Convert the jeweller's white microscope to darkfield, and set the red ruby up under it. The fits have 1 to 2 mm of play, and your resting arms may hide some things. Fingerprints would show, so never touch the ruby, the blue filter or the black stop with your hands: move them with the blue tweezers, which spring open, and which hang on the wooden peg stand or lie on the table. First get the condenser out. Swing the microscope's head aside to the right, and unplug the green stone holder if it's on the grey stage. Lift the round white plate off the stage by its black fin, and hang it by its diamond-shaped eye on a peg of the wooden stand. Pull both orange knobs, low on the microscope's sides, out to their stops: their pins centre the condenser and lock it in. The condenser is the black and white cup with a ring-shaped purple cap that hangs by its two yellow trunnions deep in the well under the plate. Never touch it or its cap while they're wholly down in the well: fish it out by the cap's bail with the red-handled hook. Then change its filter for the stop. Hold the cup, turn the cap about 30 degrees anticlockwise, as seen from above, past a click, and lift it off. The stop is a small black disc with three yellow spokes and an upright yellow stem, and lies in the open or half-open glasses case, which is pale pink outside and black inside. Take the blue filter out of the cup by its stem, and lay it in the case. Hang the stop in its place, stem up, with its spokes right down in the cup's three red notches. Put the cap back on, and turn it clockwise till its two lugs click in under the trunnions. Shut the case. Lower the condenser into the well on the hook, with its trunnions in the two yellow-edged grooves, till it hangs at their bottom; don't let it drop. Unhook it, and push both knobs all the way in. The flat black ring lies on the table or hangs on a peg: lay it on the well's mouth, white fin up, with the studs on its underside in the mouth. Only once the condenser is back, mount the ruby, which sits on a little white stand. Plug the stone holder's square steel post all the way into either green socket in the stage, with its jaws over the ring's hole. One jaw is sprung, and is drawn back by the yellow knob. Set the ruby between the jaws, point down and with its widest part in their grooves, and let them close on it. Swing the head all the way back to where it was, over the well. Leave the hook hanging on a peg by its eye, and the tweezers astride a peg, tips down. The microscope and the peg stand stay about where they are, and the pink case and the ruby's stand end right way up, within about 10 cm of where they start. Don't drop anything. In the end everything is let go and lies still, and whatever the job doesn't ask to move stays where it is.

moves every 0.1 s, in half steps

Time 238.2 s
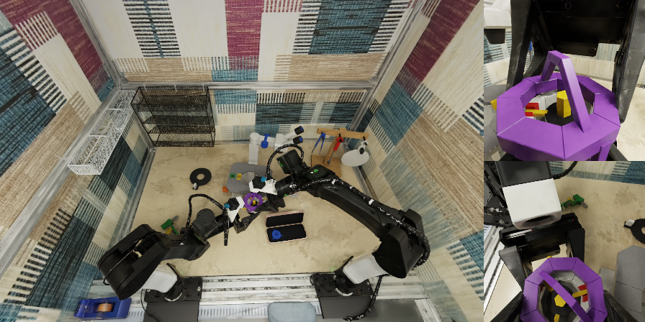C551 R510664337421560489485498599066 L512673337589500545545500411056

R506510495
R505508496
R505506497
R505504497 L500496500
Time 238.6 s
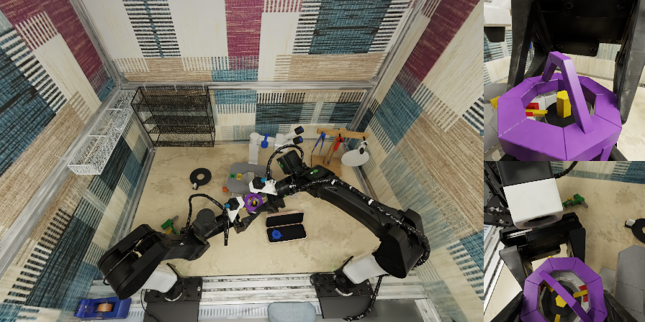C551 R510664337421560489485498599066 L512673337589501545545499411056

R505504497 L500496500
R505504496 L500496500
R505504496 L500494500
R505504497 L500496500
R505504497 L500496500
R504504498 L501496502
L499494503
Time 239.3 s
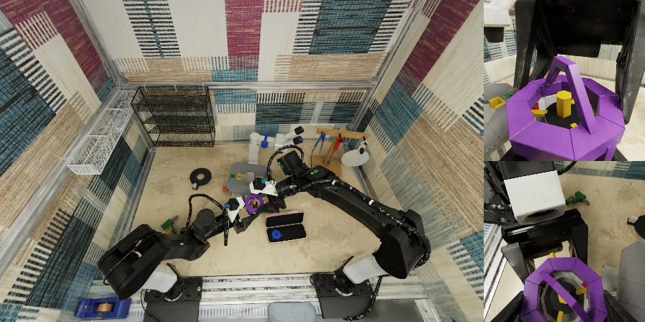C551 R510665336421561488485500599066 L512673337589500545545499411056

L501496502
L501496502
hold
L501496502
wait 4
R501500502500510500490
R500500500500522500490
R501500502499532498490
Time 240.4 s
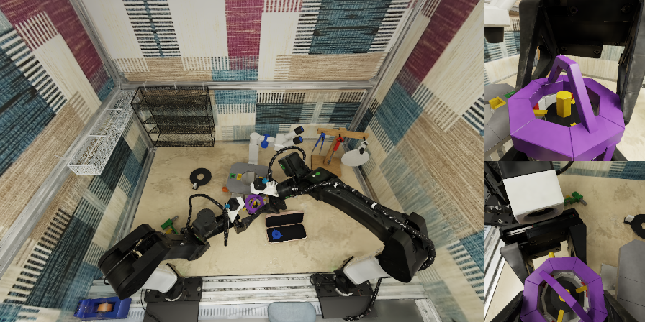C551 R511665336421560493490499599066 L512673337590500544544499410056

R499500503497538499490 L499496503
R496500506496540500490 L499496503
R496502506496540500490
R495502507493542499490 L497498504
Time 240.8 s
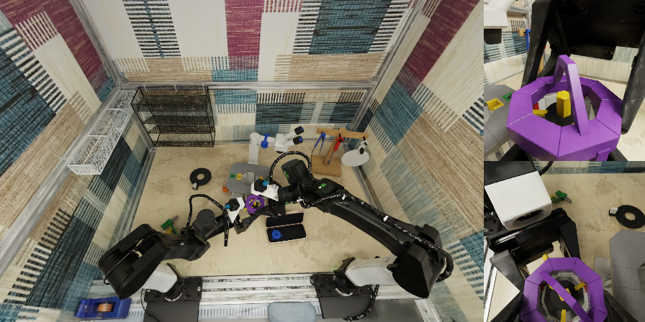C551 R511664336421560507508498600066 L512673336590500544544500410056

R495502507493542499490
R497502508493542499490 L497500504
R497504508496542500490 L497502504
R497504508496542500490 L499502503
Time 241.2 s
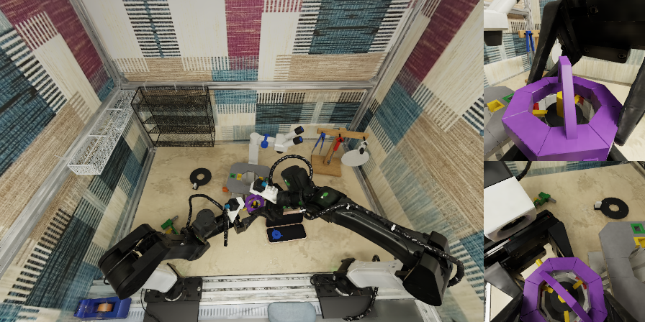C551 R511664336423561522526498597066 L512672336590499544544500410056

R499504507496544500490 L499504503
R499504507496532500490 L499504503
R499506507496522500490
R501506506496512500490
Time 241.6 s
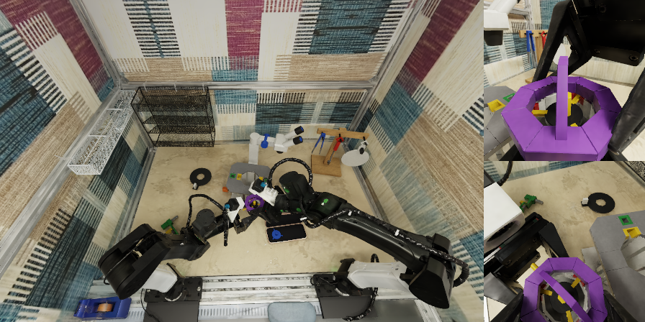C551 R511664336427561531538498593066 L512672337590499544544500410056

R500504504496508500490
R500504504496508500490
R500504504496508500490
R500504504496508500490
R498504505496506502490
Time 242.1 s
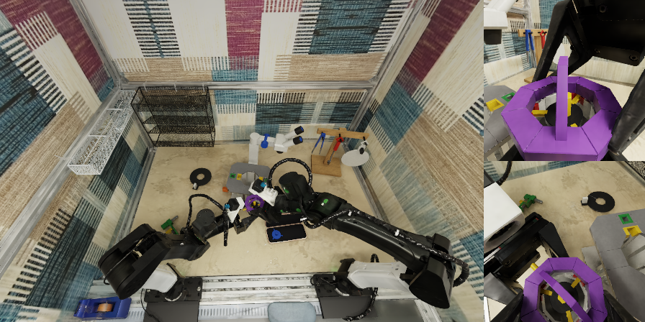C551 R511664336427561531538499592066 L512672336590499543543499410056

R498502505496506502490
R498502505496506502490
R498500505 L498498505
R499500507 L498498505
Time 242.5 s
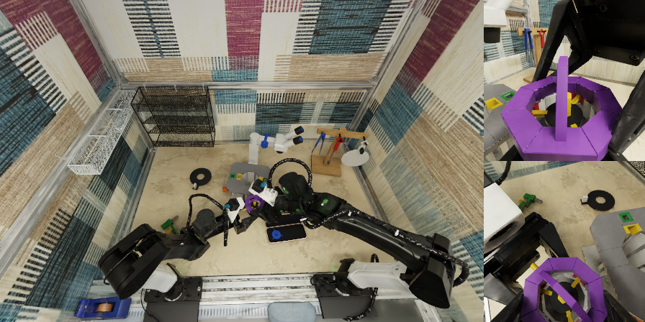C551 R511665336428562531539499592066 L512673336590500543543499410056

R499498503500500500521 L498498505
R500498500503498501521 L498498505
R498496496504494500515
R492488493508486503500 L506504486498508501500
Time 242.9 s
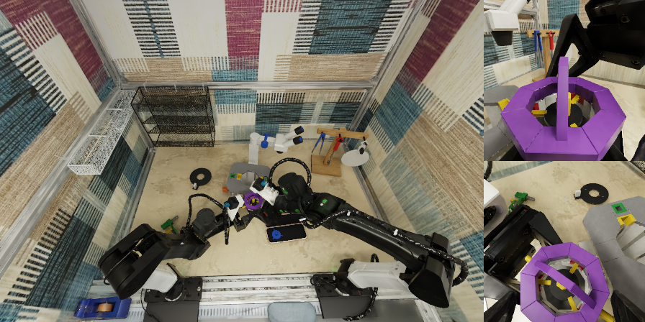C551 R512666337431564534546502589086 L511672339588499548548500412056

R504476485510484502500 L507504483498510501500
R518464478510482502500 L507504483498510501500
R531454472510482502500 L506504484498510501500
R534442470511482504500 L505502487498508501500
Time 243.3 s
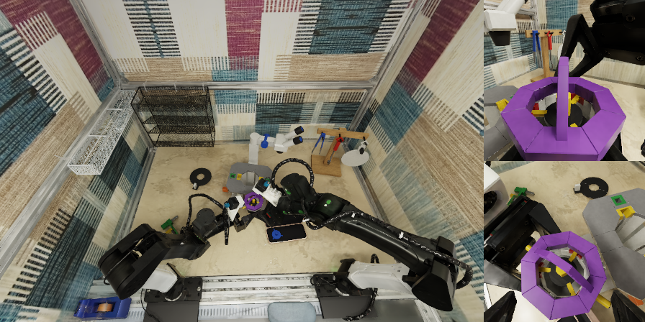C551 R516666335433566534547502588086 L512672338588499547547501412056

R534432470512480507500 L504502489498506501500
R531428472515478508500 L503504492
R515434475515476508500 L500508496
R499438480516476510500 L499510498
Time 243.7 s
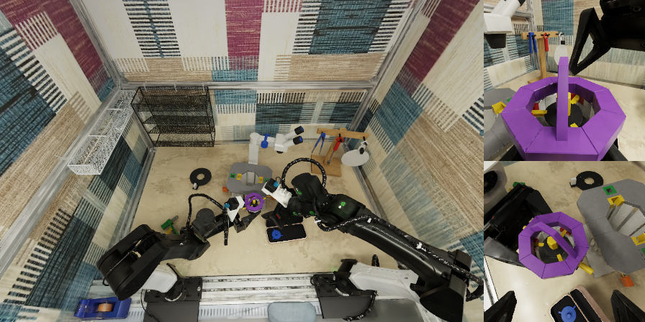C551 R522663333435568534548503588086 L512671337589499545545501411056

R486444485517476512500 L500510500
R483446488517476512500 L500508500
R484444490518476514500 L498508501
R482444491518476514500 L498508501
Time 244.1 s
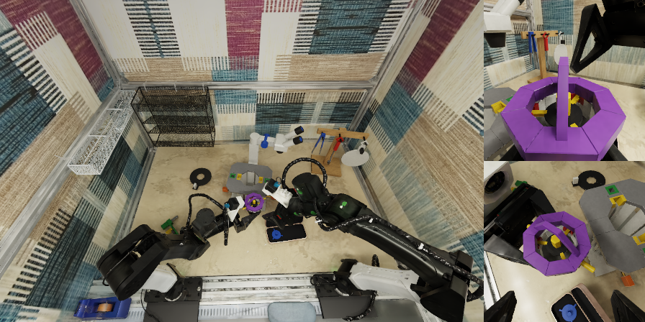C551 R522662332434567533546502589086 L512672337589499545545501411056

R485448492517478512500 L498506501
R488460493513482509500 L500506500
R491478495509488505500
R493494499505492502500
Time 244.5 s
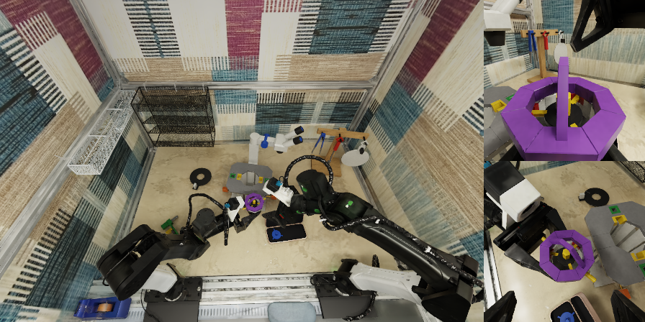C551 R521656331428562531539499592086 L512672337589500545545501411056

R496500502
R497500504
hold
hold
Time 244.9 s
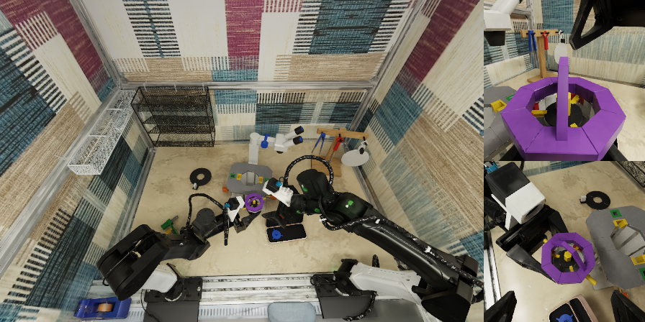C551 R521656331427561531538498593086 L512672337589500545545501411056

hold
R501504502
R501504502
R500504500
R500504500
R501504502
R501504502
R500504500
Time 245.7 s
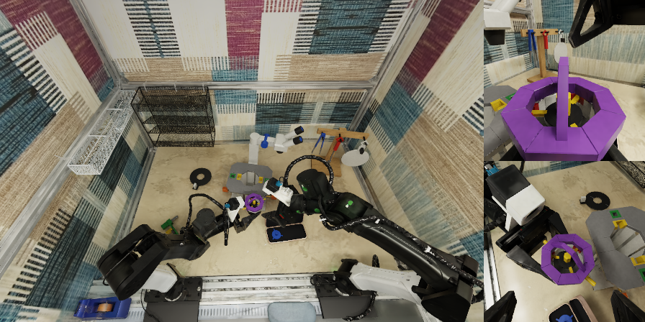C551 R520656331427561531538498593086 L512672337589500545545500411056

R500504500
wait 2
R525520506494492487495
R550536511488482475495
R570550511482474462491
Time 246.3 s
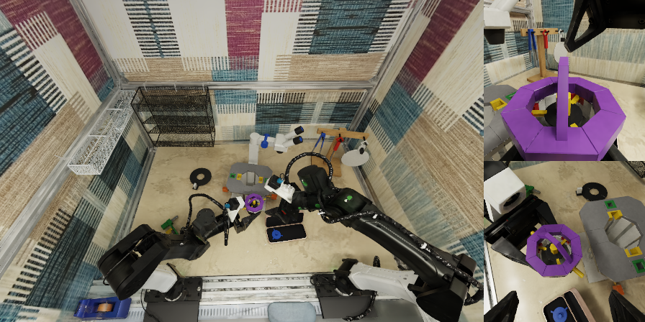C551 R525659336432567529538498592081 L512673337589500545545500411056

R573554495478464460493
R550542475481466469500
R551546468479462470493
R557548470477462467494
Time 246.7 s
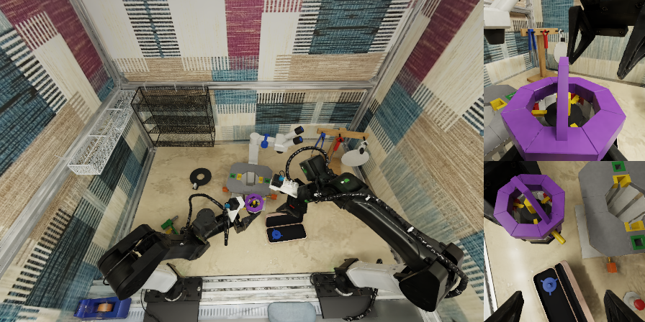C551 R534665339443580517528500596072 L512673337589500545545500411056

R565556477473460462491
R569564477471460459494
R568566471470458457490
R573564471469458455493
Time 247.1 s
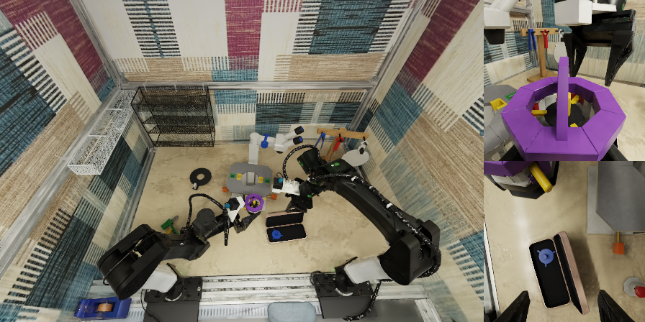C551 R543675341458591500514506599060 L512673337589500545545500411056

R574560475471460454490
R577558476471462454494
R574554475472466456492
R572548474471468459495
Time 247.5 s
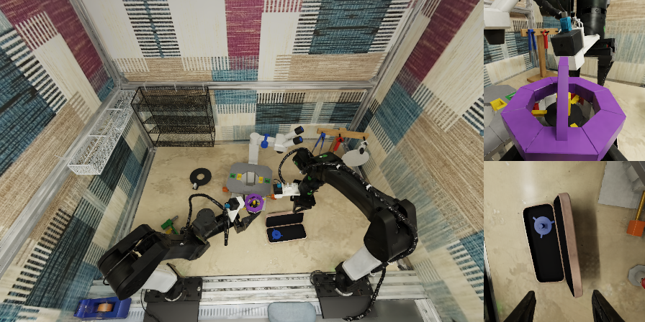C551 R551685343477597487501513599050 L512672337589500545545500411056

R561544484472470460493
R549538492471472463500
R539526488475478472500
R531520485477480476494
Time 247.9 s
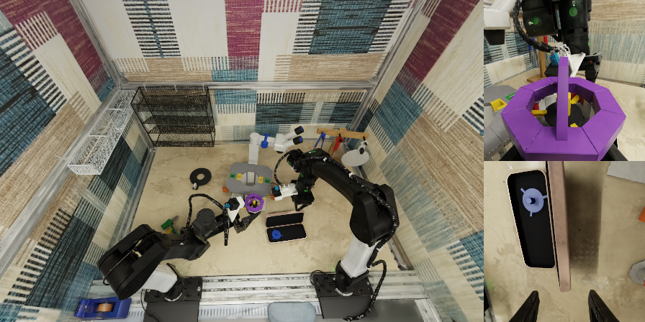C551 R555692347493598480494519598044 L512672337589500545545500411056

R526512481476484478494
R523510482477484480500
R523512480475486481500
R522508472475488481500
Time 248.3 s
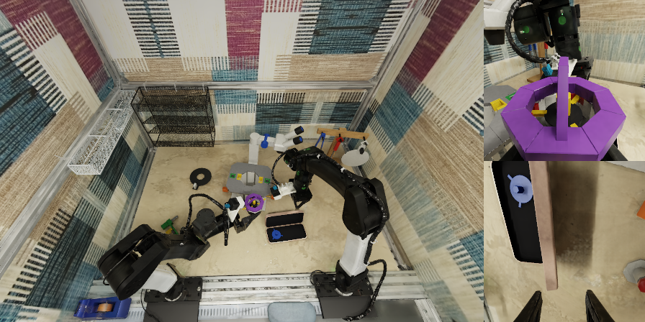C551 R556695351500598478492522597040 L512672337589500545545500411056

R519506471476488483500
R519504471476488483500
R518504469476488483500
R519502466475488485500
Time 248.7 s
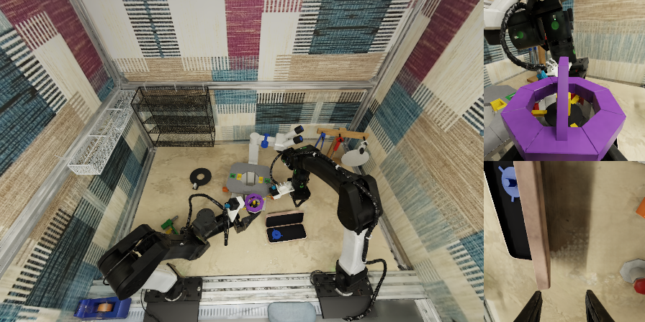C551 R557696354504597477491524597040 L512672337589500545545500411056

R517500463476490487500
R515500462477490489500
R515500462480492490500
R514498460480492490500
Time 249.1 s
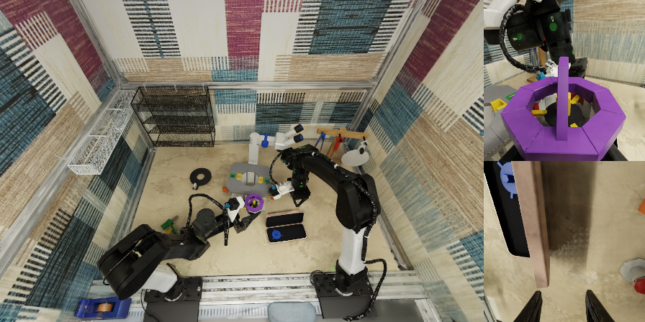C551 R557696354506597476490525596040 L512672337589500545545500411056

R512498461480492492500
R513498463480494492500
R514496469484496494500
R513494476488498495500
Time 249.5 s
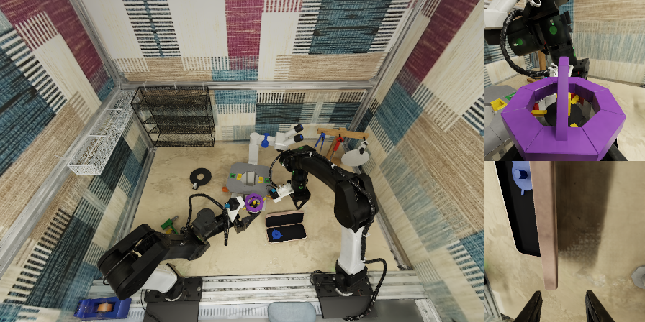C551 R558697351509595470488531594040 L512672337589500545545500411056

R509492482492500497500
R505494488
R504496494
hold
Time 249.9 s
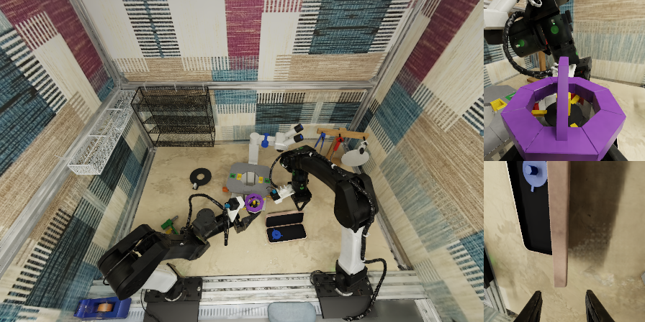C551 R559696349511594467488534593040 L512672337589500545545500411056

hold
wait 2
R501516493
R504532485
R505542482
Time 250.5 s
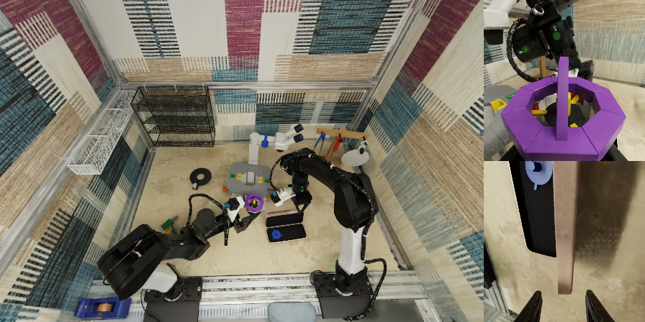C551 R560700346512593464488537592040 L512672337589500545545500411056

R502538490506500504500
R496528500510500506500
R495522504512502505500
R493512508512502505495
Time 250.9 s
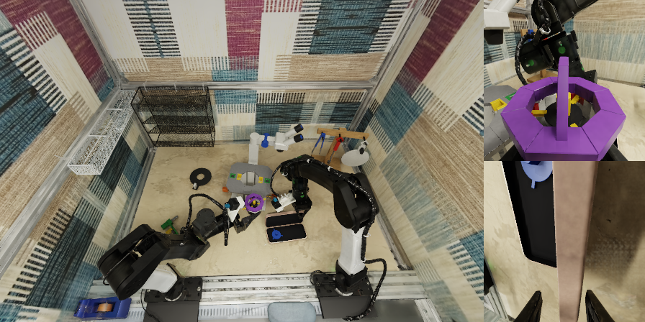C551 R561705344513592463488538592039 L512672337589500545545500411056

R493504508510502506495
R493496508510502506490
R495494507509502505490
R494494505507500505490
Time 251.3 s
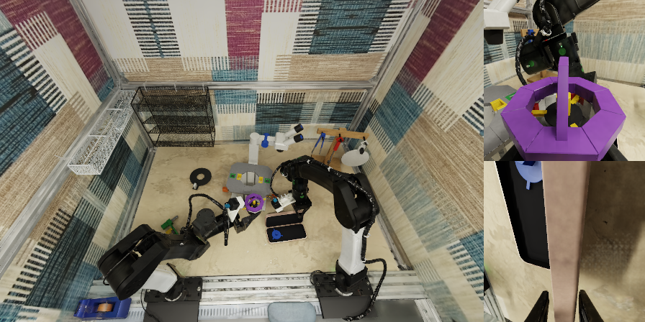C551 R561706344512593465488536592026 L512672337589500545545500411056

R495494504506500504490
R495496503506500504490
R496498502504500503490
R496500500501502502492
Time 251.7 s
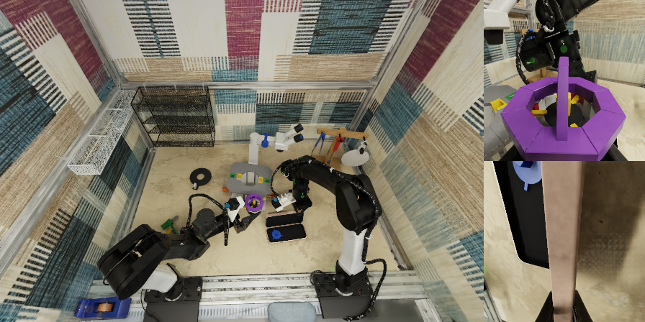C551 R560705345511594468488533593015 L512672337589500545545500411056

R497500499500500500494
R497500499500500500495
R497500499498500501495
R497500499498500501505
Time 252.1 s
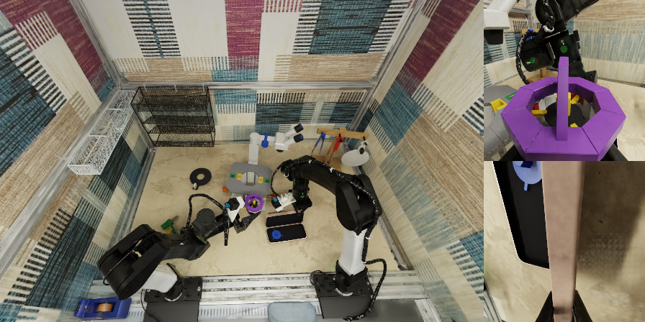C551 R560705345511594468488533593015 L512672337589500545545500411056

hold
R497498495512500503500
R499496489524500504500
R499494485536502505500
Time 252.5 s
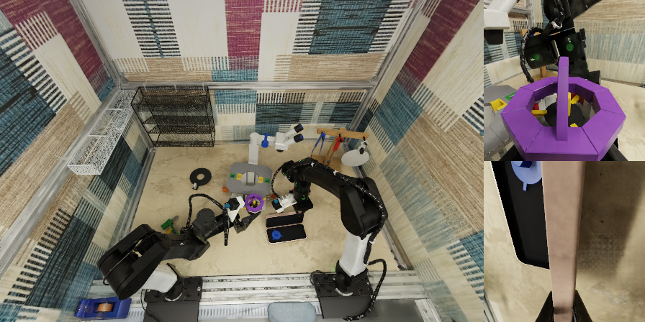C551 R560705343509596474487527595015 L512672337589500545545500411056

R500496487538502506500
R502498495542502504500
R503500501544504503500
R503502501544504503500
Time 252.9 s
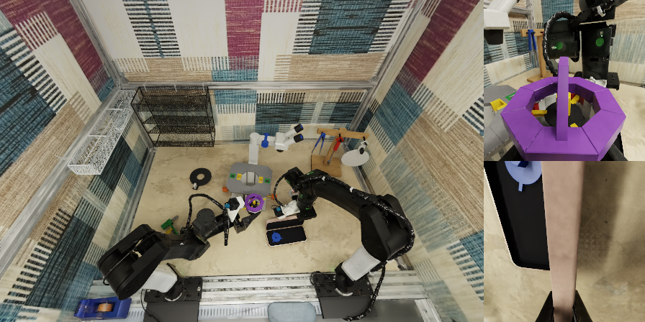C551 R560703339505600494485507599015 L512672337589500545545500411056

R504502503544504503500
R504502503544504503500
R504502505545506505500
R504502505546506504500
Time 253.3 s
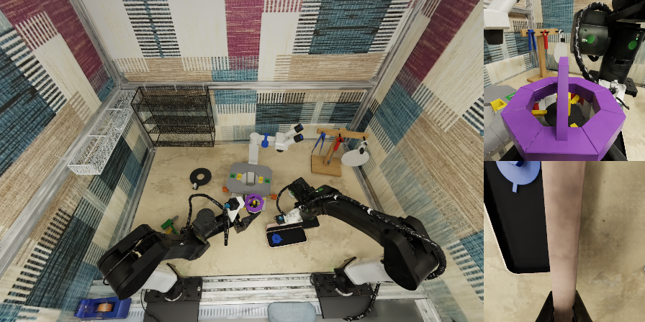C551 R561703335501599514485486598015 L512672337589500545545500411056

R504502507546508504500
R503502510546508504500
R504502509546508504500
R506504508546510504500
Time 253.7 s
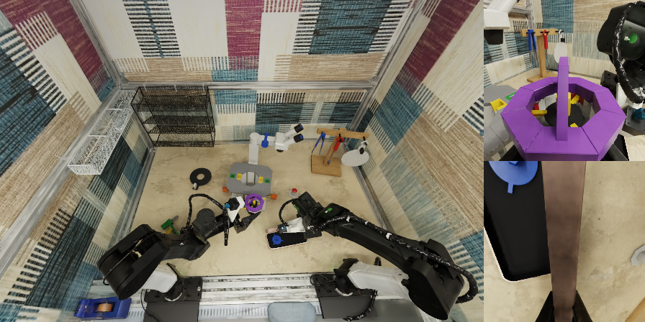C551 R561704332498594534484466593015 L512672337589500545545500411056

R506504508547510506500
R504506509547512506500
R504506509547512506500
R504506509546514507500
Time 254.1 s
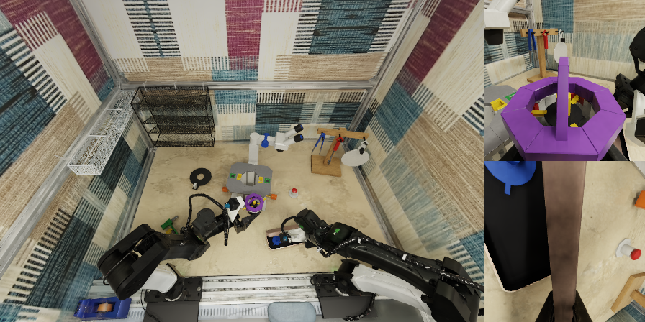C551 R561705330495584554484446583015 L512672337589500545545500411056

R506508508546514509500
R503506510545514509500
R503506510543514510500
R503504512534512510500
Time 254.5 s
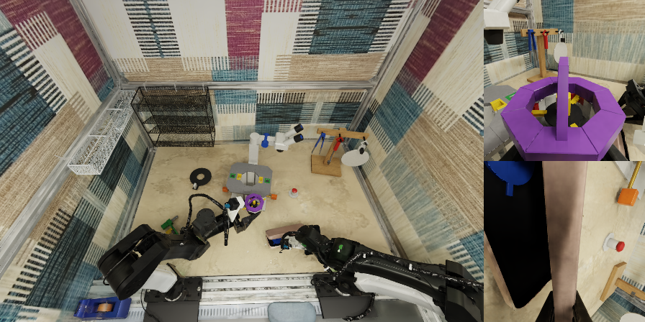C551 R561707328493571570487430570015 L512672337589500545545500411056

R504504509534512510500
R503504505534510510500
R504502507532510511500
R503498510522510509500
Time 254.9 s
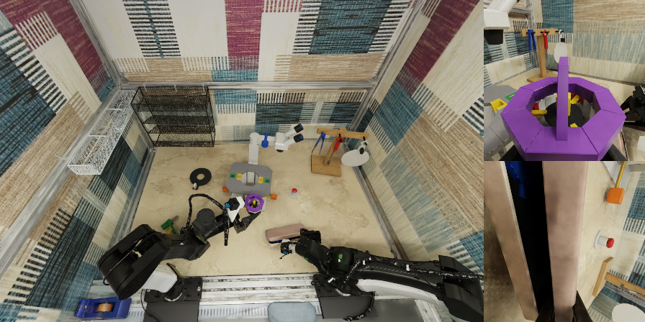C551 R561708328492561579489421560015 L512672337589500545545500411056

R503496510512510507500
R503494510510510506500
R503494510508510507500
R503494510508510507500
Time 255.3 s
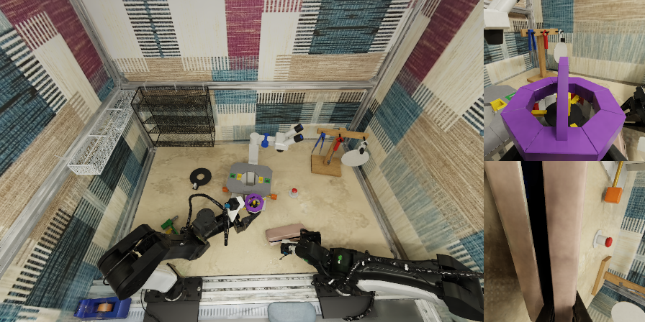C551 R561708328492559580490420559015 L512672337589500545545500411056

R503494510507508505500
R502492508506506504500
R501492506505504502500
R501492506505504502500
